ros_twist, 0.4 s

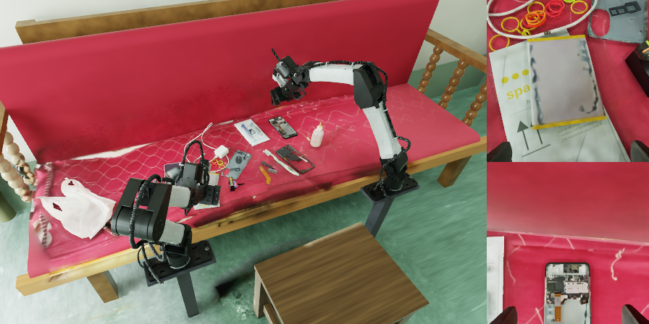R 521 -198 123, 56 4 -83, 7 -100 1, 77. L 218 247 35, 57 -41 -71, -58 -82 1, 87. Camera -549 413 925, 67 -27 -69, -38 -93 0

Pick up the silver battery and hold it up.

right_twist: {linear: {x: 0.000, y: 0.000, z: 0.000}, angular: {x: 0.00, y: 0.00, z: 0.00}}
right_gripper: {position: 0.077}
left_twist: {linear: {x: -0.015, y: -0.012, z: -0.021}, angular: {x: -0.08, y: -0.14, z: 0.14}}
left_gripper: {position: 0.087}
